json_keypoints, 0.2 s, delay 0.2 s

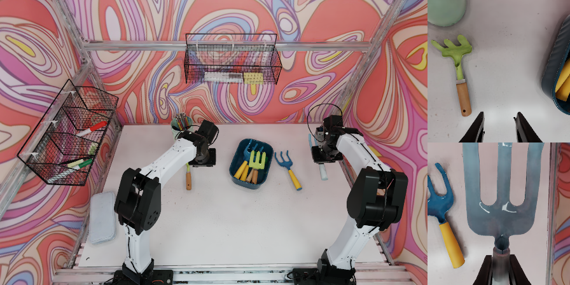R 416 -386 130, 27 -18 -94, -4 -98 18, 19. L 403 99 137, 35 -9 -93, -7 -99 8, 36. Camera -123 67 899, 64 -1 -77, -1 -100 0
{"right": {"points": [383.2, -364.0, 242.9, 416.9, -366.9, 126.1, 415.3, -405.3, 133.2]}, "left": {"points": [360.5, 110.7, 248.5, 400.8, 71.6, 138.9, 404.5, 127.2, 134.7]}}

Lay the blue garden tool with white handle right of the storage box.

{"right": {"points": [386.6, -476.7, 201.3, 420.1, -486.8, 86.1, 421.5, -506.3, 89.9]}, "left": {"points": [351.7, -10.1, 241.6, 376.6, -63.3, 133.2, 386.3, -8.7, 123.3]}}
